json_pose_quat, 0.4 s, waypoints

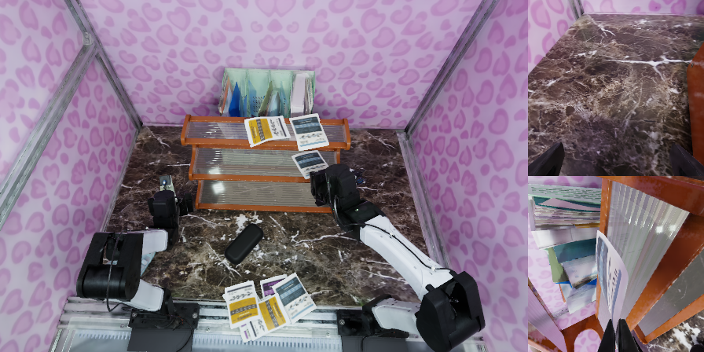R 376 -126 218, 80 31 -52, -49 -15 -86, 4. L 372 345 62, 81 25 -53, 24 -97 -9, 90. Camera -97 1 973, 52 2 -85, 4 -100 -1
{"right": {"position": [0.376, -0.126, 0.218], "rotation": [0.410, -0.709, 0.505, -0.271], "gripper": 0.004}, "left": {"position": [0.372, 0.345, 0.062], "rotation": [0.097, -0.869, -0.086, -0.477], "gripper": 0.090}}

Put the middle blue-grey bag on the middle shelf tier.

{"right": {"position": [0.381, -0.126, 0.213], "rotation": [0.403, -0.713, 0.501, -0.280], "gripper": 0.000}, "left": {"position": [0.372, 0.346, 0.062]}}
